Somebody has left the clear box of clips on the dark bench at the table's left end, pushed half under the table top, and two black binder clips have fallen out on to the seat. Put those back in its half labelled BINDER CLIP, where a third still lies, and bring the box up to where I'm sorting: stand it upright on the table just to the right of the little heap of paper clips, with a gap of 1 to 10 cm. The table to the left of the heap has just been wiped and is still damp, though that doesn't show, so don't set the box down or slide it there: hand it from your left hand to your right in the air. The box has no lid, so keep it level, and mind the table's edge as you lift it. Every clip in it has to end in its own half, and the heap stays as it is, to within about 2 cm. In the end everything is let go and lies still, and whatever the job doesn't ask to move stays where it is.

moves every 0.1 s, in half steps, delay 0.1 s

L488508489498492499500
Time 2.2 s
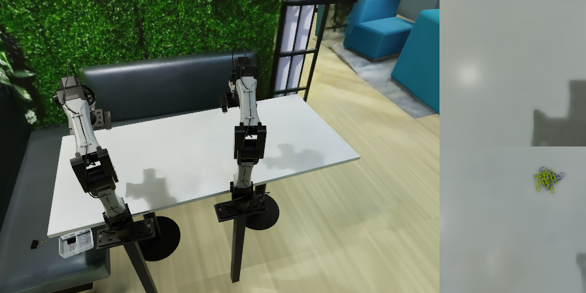C543 R517668485489589543597501523092 L385666451490588546597498524092

L477516477498484499500
L447538464494468498500
L423548453492454500500
L403568446487442495492
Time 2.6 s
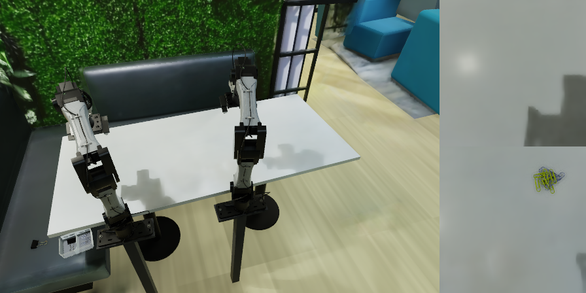C543 R517668485489589543597501523092 L382671449490590542595497530092

L391586443480434491492
L386592439480430489489
L386594437481430487493
L389590434483430485490
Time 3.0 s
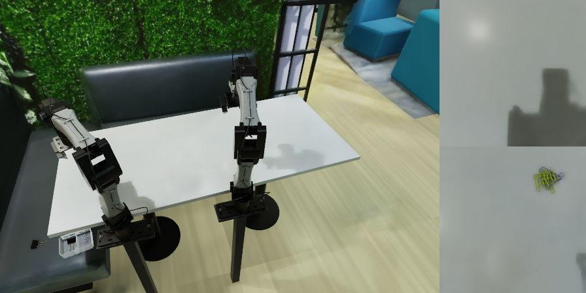C543 R517668485489589543597501523092 L366685440483594528580497559081

L392586432485428486493
L389586434489428487490
L389584434489428487493
L392586432491428485490
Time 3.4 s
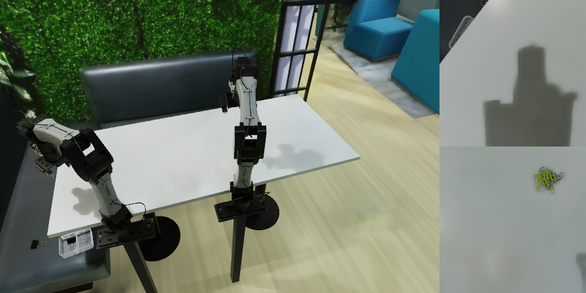C543 R517668485489589543597501523092 L345702428485598511548497588066

L393586435492426483492
L388580438495426486489
L381574442496426491493
L383578443498424491490
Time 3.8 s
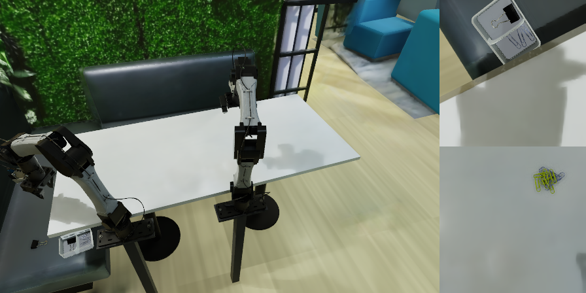C543 R517668485489589543597501523092 L330720417498600501512499599052

L387584444501424490493
L394594446503422490492
L402600450505422489495
L411604454507422489500
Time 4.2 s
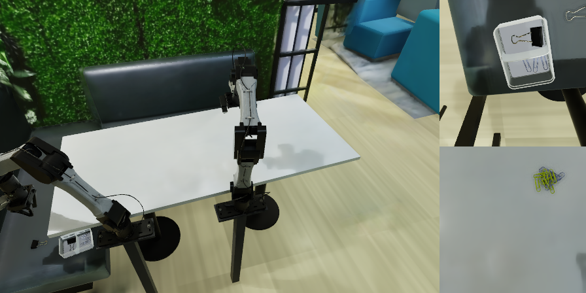C543 R517668485489589543597501523092 L314737407508600499474503597041

L416604457509422490500
L431592465511430490500
L439580472510436492500
L453548482509452496500
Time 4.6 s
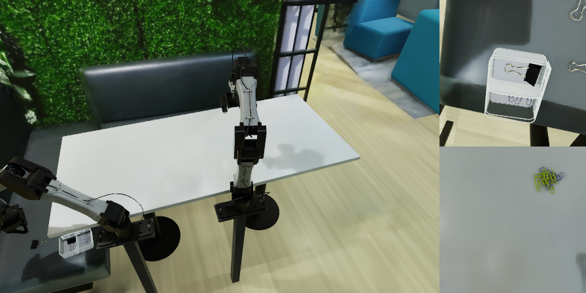C543 R517668485489589543597501523092 L302756399515599506442504581040

L460524487508462502500
L470504496507476504500
L476496498505484505500
L482498499503490505500
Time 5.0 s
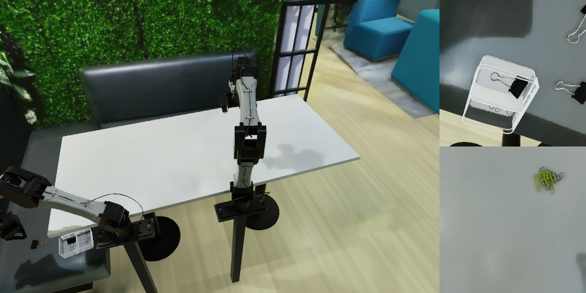C543 R517668485489589543597501523092 L299761397515598511429503571040

L484500498501492502500
L486500496501494502500
L485500496501494502500
L491502496
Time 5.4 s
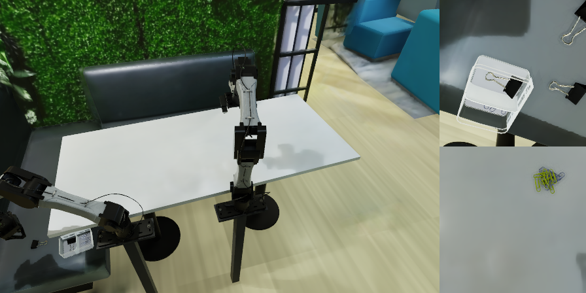C543 R517668485489589543597501523092 L298760398514598512428502569040

L495502497
hold
hold
hold
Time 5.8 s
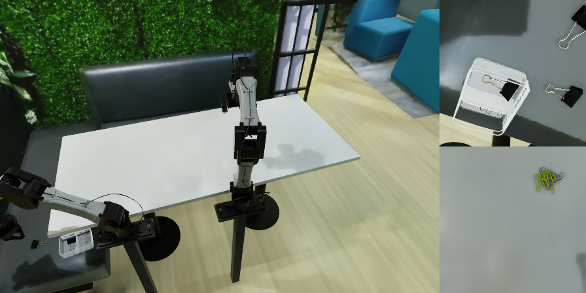C543 R517668485489589543597501523092 L297761397513598513426501568040

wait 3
L512502501502508501500
L526502503503516503500
L565532505507530496500
L591544507513544491500
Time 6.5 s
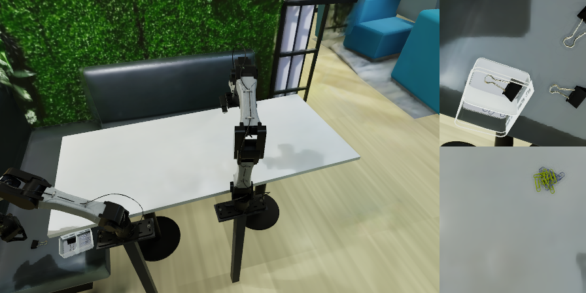C543 R517668485489589543597501523092 L300765397516598513428502570040

L609562510516554488500
L619578510516558486500
L596576511513550489500
L573576513510540492500
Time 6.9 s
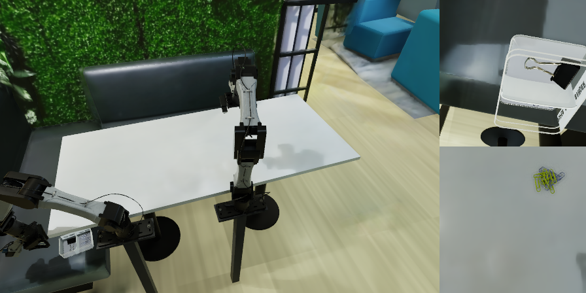C543 R517668485489589543597501523092 L318779397529594515445504583040

L547564510507526496500
L543554511506518493500
L526532511503512497500
L512518509502510501500
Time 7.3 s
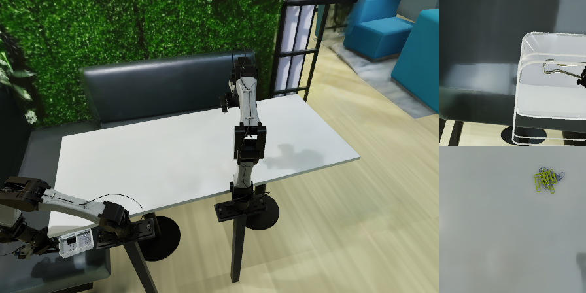C543 R517668485489589543597501523092 L324788397532593515454502589040

L510508509502508501500
L510506509502508501500
L512506509502506501500
L512506509502506499500
